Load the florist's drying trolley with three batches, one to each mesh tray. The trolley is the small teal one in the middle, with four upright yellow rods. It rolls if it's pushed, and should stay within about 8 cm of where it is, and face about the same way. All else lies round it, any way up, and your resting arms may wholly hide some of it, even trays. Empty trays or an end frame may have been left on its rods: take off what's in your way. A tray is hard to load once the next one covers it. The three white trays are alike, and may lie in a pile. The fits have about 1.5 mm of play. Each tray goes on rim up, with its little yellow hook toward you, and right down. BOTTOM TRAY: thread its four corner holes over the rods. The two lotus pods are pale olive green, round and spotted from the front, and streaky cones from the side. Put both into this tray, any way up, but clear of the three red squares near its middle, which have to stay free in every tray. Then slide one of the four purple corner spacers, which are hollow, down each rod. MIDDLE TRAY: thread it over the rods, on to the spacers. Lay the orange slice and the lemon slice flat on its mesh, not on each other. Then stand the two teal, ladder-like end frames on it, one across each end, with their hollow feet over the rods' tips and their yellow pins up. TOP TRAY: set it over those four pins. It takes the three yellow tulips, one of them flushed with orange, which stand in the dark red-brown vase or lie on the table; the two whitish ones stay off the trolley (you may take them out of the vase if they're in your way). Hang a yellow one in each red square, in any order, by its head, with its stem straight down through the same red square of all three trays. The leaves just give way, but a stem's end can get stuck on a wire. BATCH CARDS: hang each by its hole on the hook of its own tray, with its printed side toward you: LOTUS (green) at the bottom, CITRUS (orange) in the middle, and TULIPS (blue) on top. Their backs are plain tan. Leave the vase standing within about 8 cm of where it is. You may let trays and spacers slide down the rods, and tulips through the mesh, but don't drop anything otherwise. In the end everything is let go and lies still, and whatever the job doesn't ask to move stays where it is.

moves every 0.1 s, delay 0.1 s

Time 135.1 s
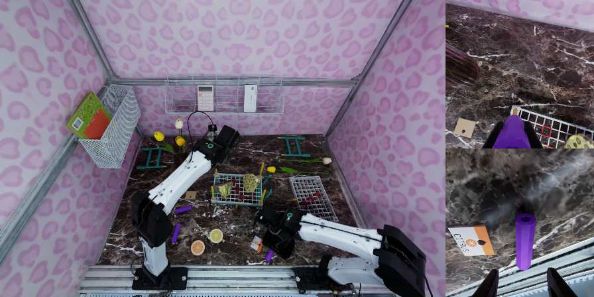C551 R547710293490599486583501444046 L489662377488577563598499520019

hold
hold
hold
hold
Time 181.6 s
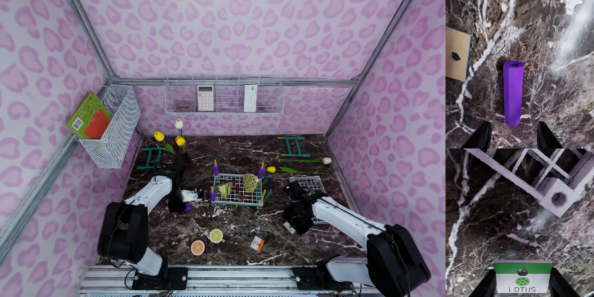C551 R572712318500600500560500420049 L450710339499600500527500404044

R498492502
R498492503
R498494502
R499497501
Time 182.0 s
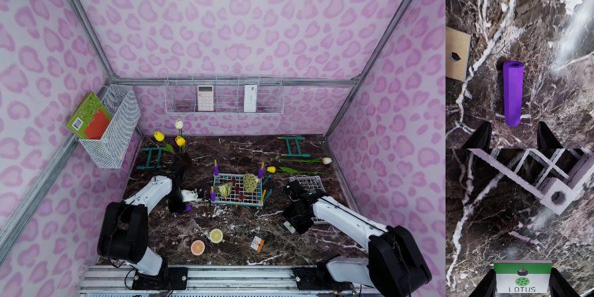C551 R572711318500600501560501420049 L450710339499600500527500404044

hold
hold
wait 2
R501495493500499496500
R503490486501498492500
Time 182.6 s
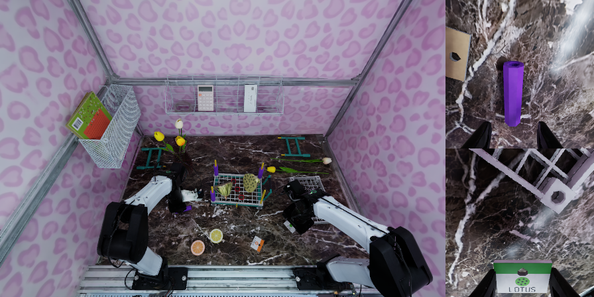C551 R572710318500600501560501420049 L450710339499600500527500404044

R506482478503495486500
R511477474505495482500
R515473474508494481500
R518472476510493481500
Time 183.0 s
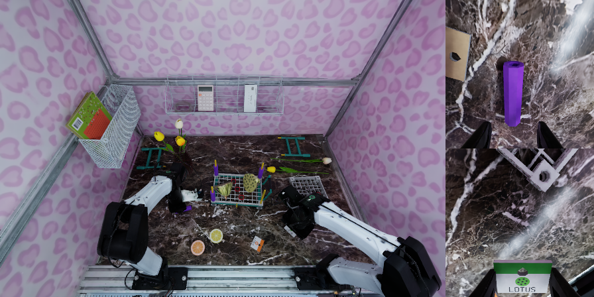C551 R570704312508599506568499426049 L450710339499600500527500404044

R518471481513492483500
R517471486515491485500
R510474498517491488500
R503477508519490490500
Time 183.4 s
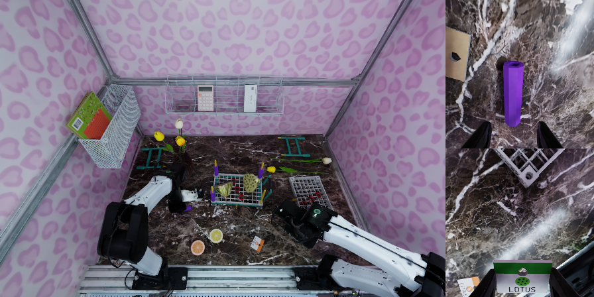C551 R571695306517596521577500437049 L450710339499600500527500404044

R490483521520490491500
R480487529521490492500
R472491535520490493500
R466494538520491494500
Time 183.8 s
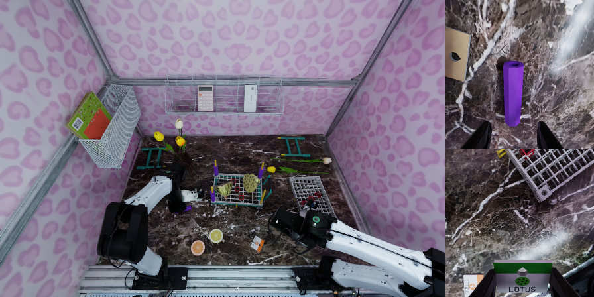C551 R567691309520590538585502448049 L450710339499600500527500404044

R472495531517493496500
R469496530517492496500
R466496530518491496500
R470496526516493496500
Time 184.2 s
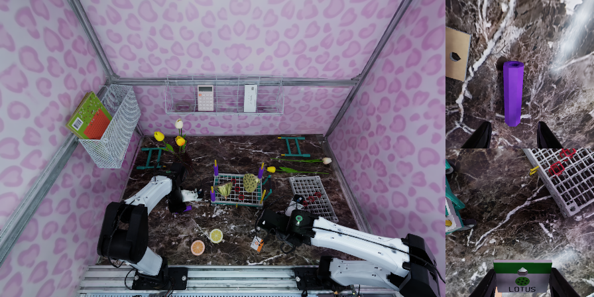C551 R559691316521584550590504456049 L450710339499600500527500404044

R467497526517492496500
R464497526518492496500
R468497522516493497500
R465498521517493496500
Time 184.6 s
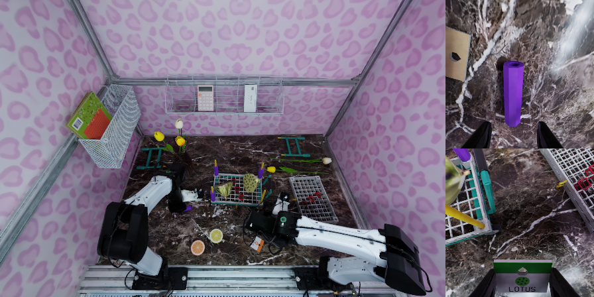C551 R549692322520577561593505465049 L450710339499600500527500404044

R461498521518492496500
R466498518516494497500
R464500516517494497500
R462500515519493497500
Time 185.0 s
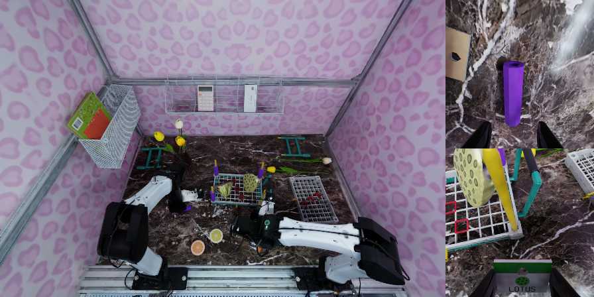C551 R539693326517569571596504472049 L450710339499600500527500404044

R467499513517494497500
R465502510518494497500
R462502509519494497500
R466501507517495498500
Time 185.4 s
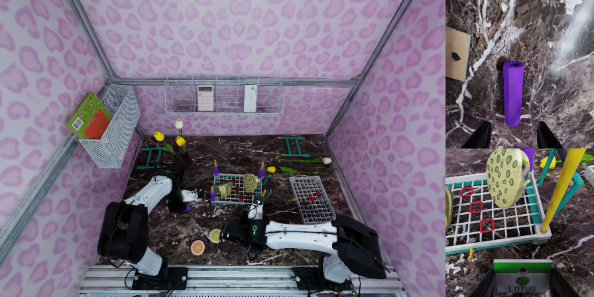C551 R529696328514559579598503480049 L450710339499600500527500404044

R467505505516494498500
R470505504516495498500
R472505504515495498500
R475507504513496498500
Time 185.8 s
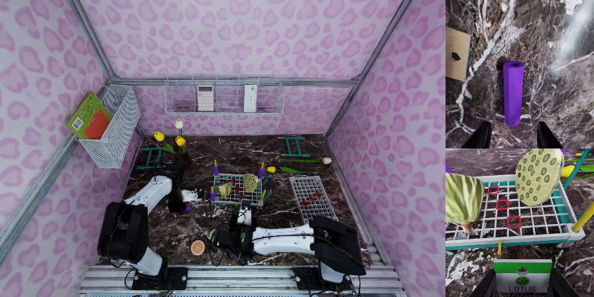C551 R519699328510550586599502488049 L450710339499600500527500404044

R481506506511496498500
R484505506509497499500
R489505508508498499500
R494505509506499499500
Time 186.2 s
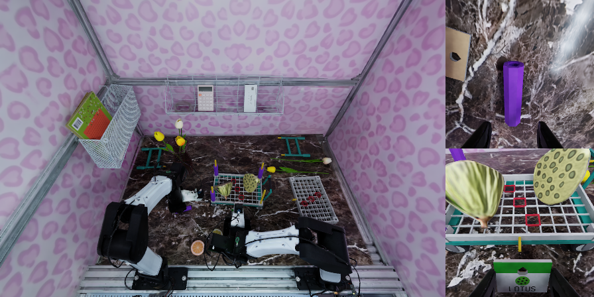C551 R513702329506545589600501492049 L450710339499600500527500404044

R498505510506500498500
R502506510505501498500
R506507510504502497500
R509508510504503496500
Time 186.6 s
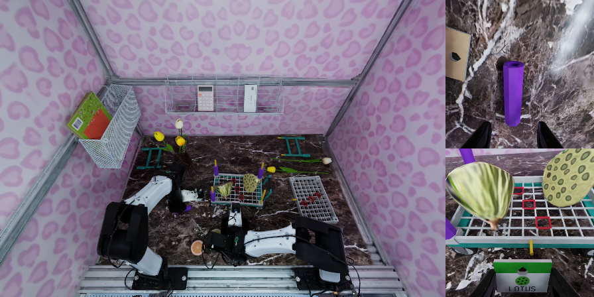C551 R511702331504543590600502494049 L450710339499600500527500404044

R511509509504503496500
R510509507504502496500
R509508505504502496500
R507507503504501496500
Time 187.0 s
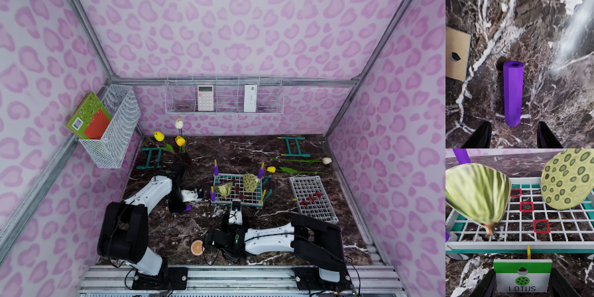C551 R512703333505543590600502493049 L450710339499600500527500404044

R507506503503502497500
R507506503503502497500
R507506503503502497500
R507505502503502497500
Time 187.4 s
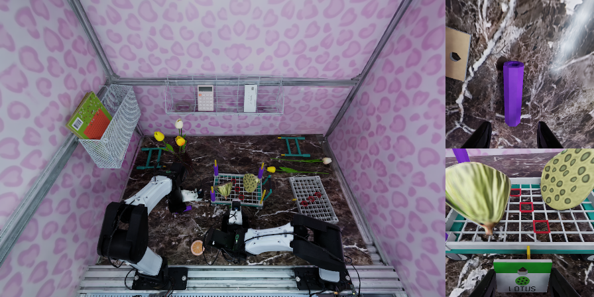C551 R512704333506542590600501493049 L450710339499600500527500404044

R505503501502501498500
R502500501
hold
hold
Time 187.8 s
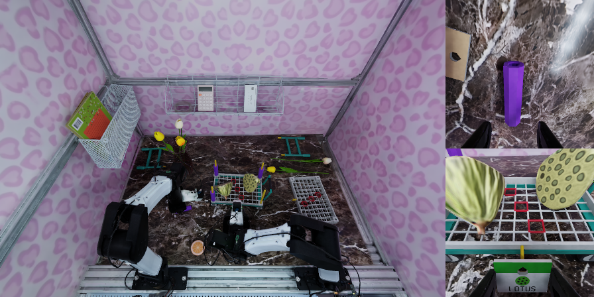C551 R514705333508540591600499492049 L450710339499600500527500404044

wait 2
R501501503500501500500
R501501506
R501501506
R499501505500501500500
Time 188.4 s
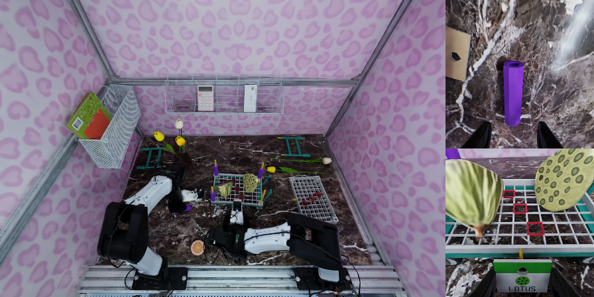C551 R514705334509540591600499491049 L450710339498600500527500404044

R499502503
R498503503500501500500
R498502503
R498503503500501500500
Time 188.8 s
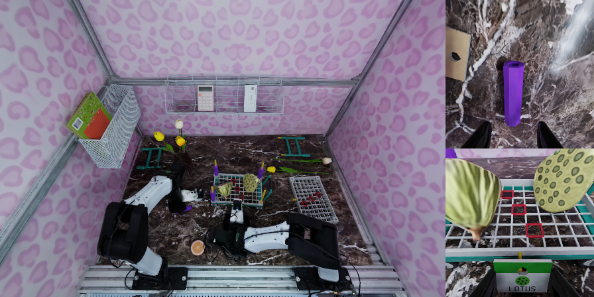C551 R514706335510540591599498490049 L450710339498600500527500404044

R497502503
R498501504
R498501504499502500500
R498501505
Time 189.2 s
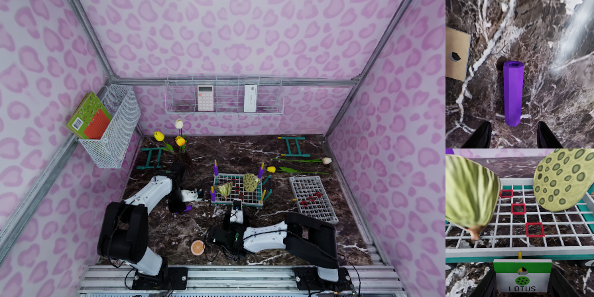C551 R514706336510539591599498489049 L450710339498600500527500404044

R498500505
R497499504
R497500504499501501500
R497500504
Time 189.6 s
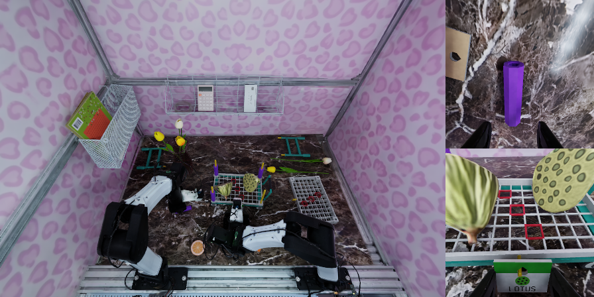C551 R515707337512539591599497488049 L450710339498600500527500404044

R497500503
R497500502
R497499501
R497499501
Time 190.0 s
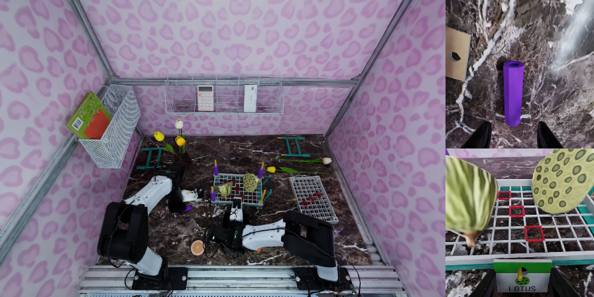C551 R515707338513539591599497487049 L450710339498600500527500404044

R497500500
R497501499
R498501499
R498501499
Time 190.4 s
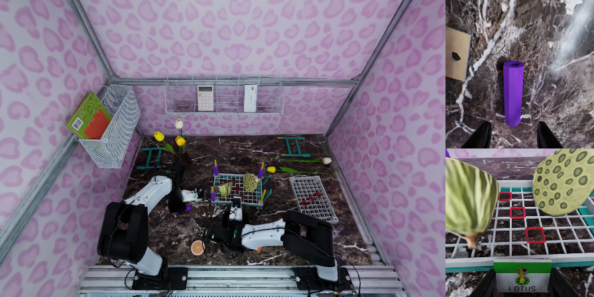C551 R514706338513539591599497487049 L450710339498600500527500404044

hold
hold
R499501499500500501515 L500504502501501500500
R499500499500500501515 L500508505
R499500500500500500510 L500514505502501500500
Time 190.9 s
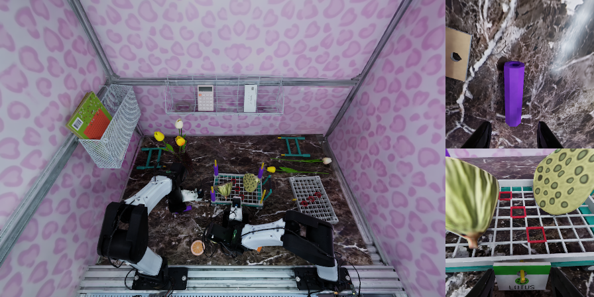C551 R514707338513540591599498487058 L450710340499600501527501404044

L500519504
R502499495 L499521500
R504498489500501498500 L499522497
R506495482499502497500 L499519496
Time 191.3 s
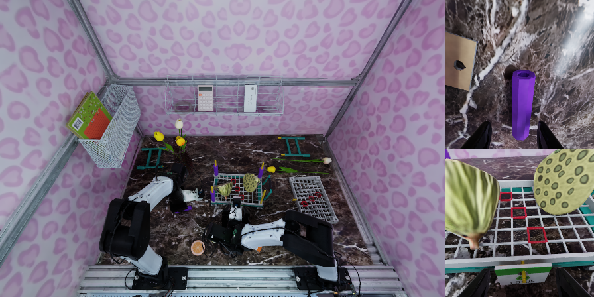C551 R514706338513540591599498487063 L450714341499600502527503404044

R507491475499501496500 L499517496498501500500
R511488475496500493495 L499514495
R517486476493499490495 L499513494
R529480484489500489484 L499510493
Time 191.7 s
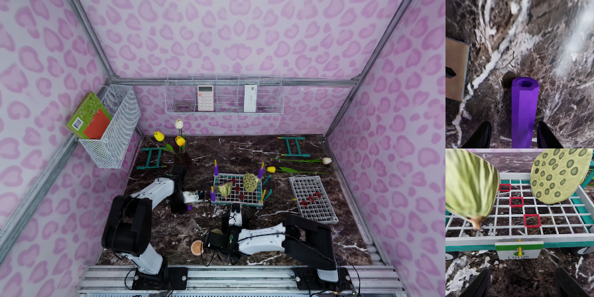C551 R515706331514542589599494487060 L450717342499600502526503404044

R538474490486501489486 L499508493
R535476494487501491493 L499507493
R541481495487501490488 L499506493
R547487493485501487488 L499506493497501500500
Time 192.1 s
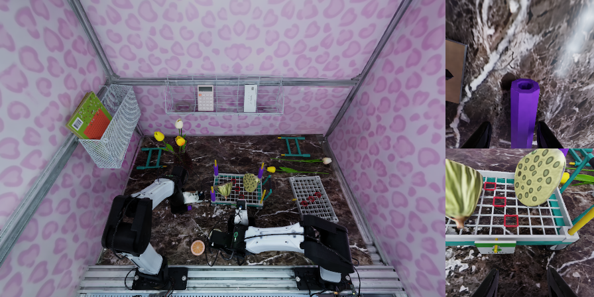C551 R521699328518551584598487487043 L450718342499600503526503404044

R550489492485500487493 L500506493
R551487490484500488495 L500505493
R552487488483500488500 L500504495
R550490486484500489500 L501501498
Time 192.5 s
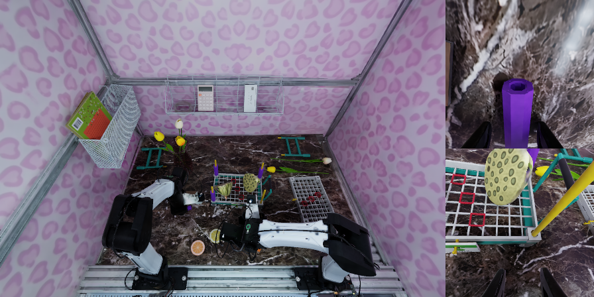C551 R534694327524560576597478487032 L450719340498600501526501403044

R551492483483499489500
R552494480481498489500
R546495482483498491500
R542500484481497493500
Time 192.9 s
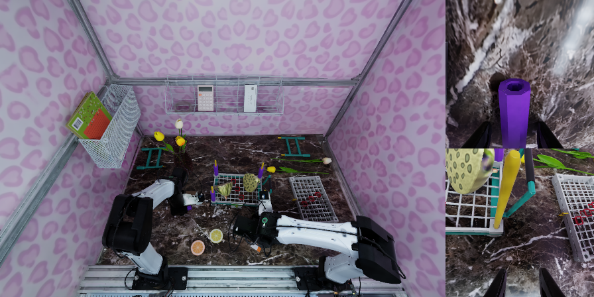C551 R547690324529569566595471489031 L450720340498600500525501403044

R540506485479496495500
R537514493476495499500
R532519500474494502500
R526522509476493506500
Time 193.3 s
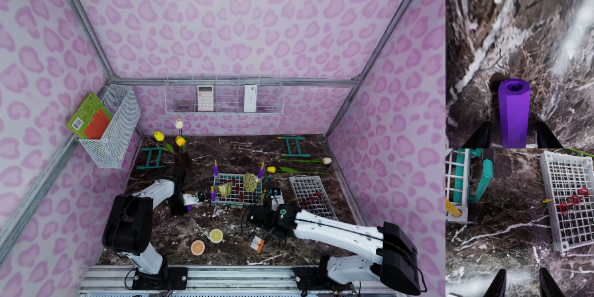C551 R559691323531580552595469492031 L450720340498600500525501403044

R519524513478490510500
R517522517483487514500
R515517520487485517500
R516511524493484518500
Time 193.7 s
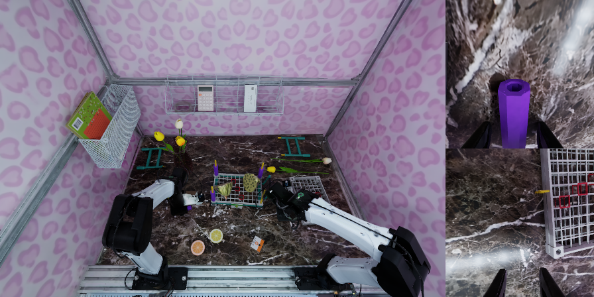C551 R570698328524592532597476496031 L450720340499600500525501403044

R516508527498482519500
R517505525504484516500
R515502522507485513500
R510499519508487510500
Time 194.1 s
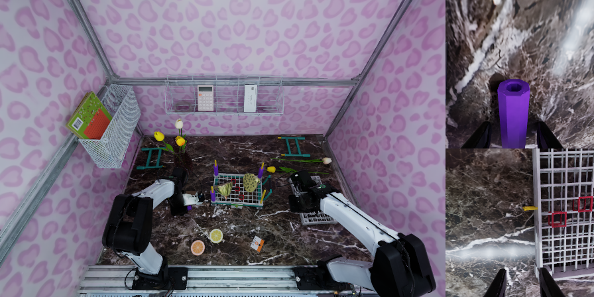C551 R580701336508596527600492500031 L450720340499600500525501403044

R503497515508489507500
R502501511507492505500
R503504508505494504500
R504506507505497503500
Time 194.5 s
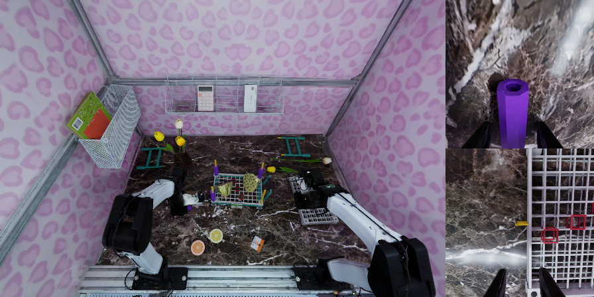C551 R584702340501595532600497505031 L450720340499600500525500403044

R505505507504498503500
R502505505504497502500
R500507503502497502500
R498509501501497502500
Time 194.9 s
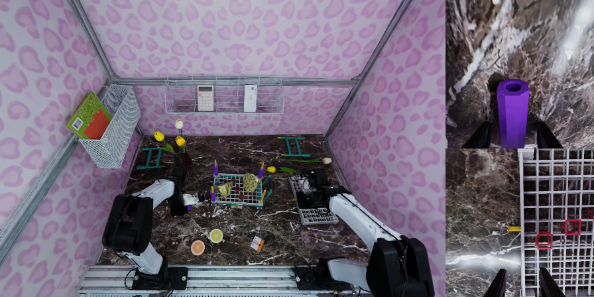C551 R586703341500594534600498504031 L450720340499600500525500403044

R498511499500497502500
R498511498
R498507499501497501500
R497504500501497501500
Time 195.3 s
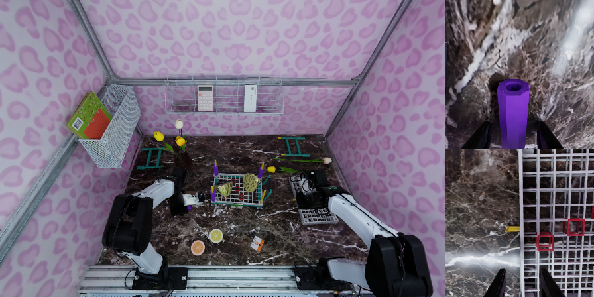C551 R587705341500595533600499504031 L450720340499600500525500403044

R497502501501497501500
R497502501502497501500
R497501501502497501500
R497501501502497501500
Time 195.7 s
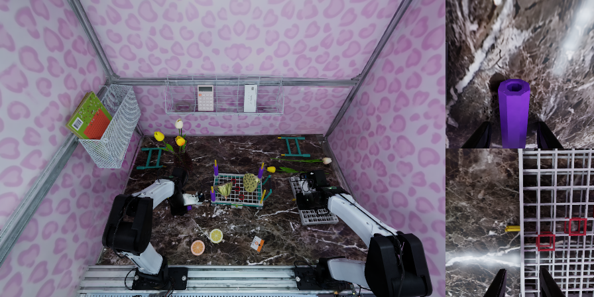C551 R587706341500595532600499505031 L450719340499600500525501403044

R498501500
hold
hold
R499498501
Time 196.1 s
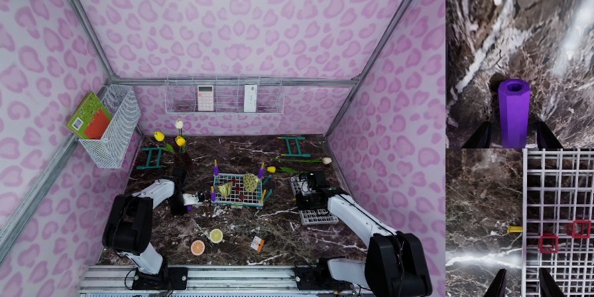C551 R586707341498594533600499507031 L450719340499600500525501403044

R500498501
R500498501
R501499500
hold
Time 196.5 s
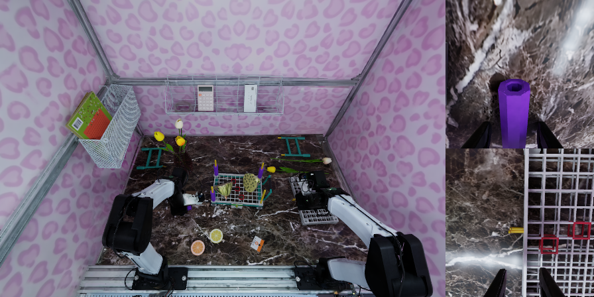C551 R586706341498594534600500507031 L450719340499600500525501403044

hold
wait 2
L500500500500500500460
L499500500500500500460
L499500500500500500478
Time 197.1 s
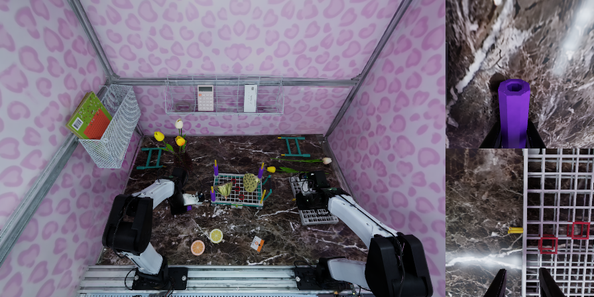C551 R586706341498594534600500507031 L450719340499600500525501403021

L500500500500500500483
L500500500500500500483
L500500500500500500483
L500496497499500501490
L499492495498500501490
L499483494
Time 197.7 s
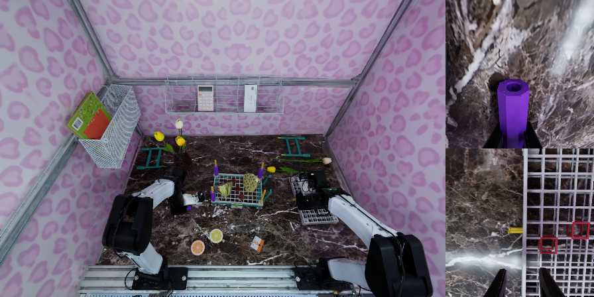C551 R586706341498594534600500507031 L450719339499600499525500403018

L498476494498500501490
L499472499501500500490
L500470504503500500490
L500479502
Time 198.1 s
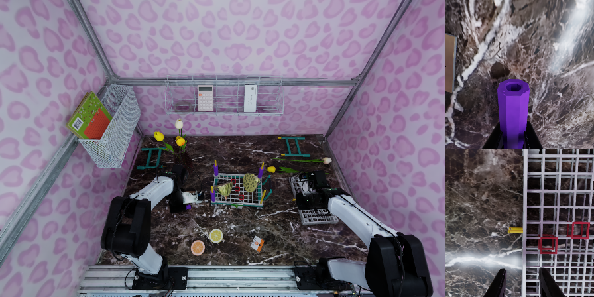C551 R586706341498594534600500507031 L450714339498600498525499403018

L500487500
L499493497
L499495498
L499495500
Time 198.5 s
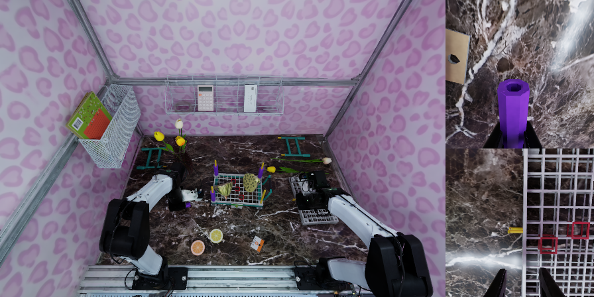C551 R586706341498594534600500507031 L450711340498600498525499403018

L499495500
L500495500
L500496500
hold
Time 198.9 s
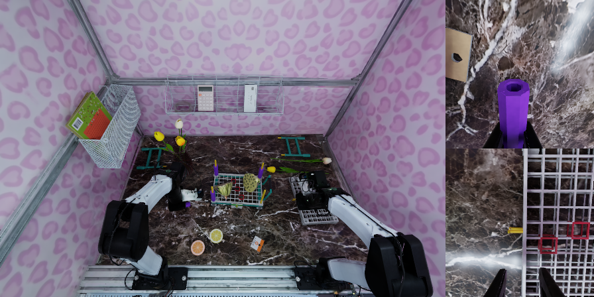C551 R586706341498594534600500507031 L450710340499600500525500403018

hold
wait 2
L502493500503498497490
L504485500505496493490
L507474499509494489490
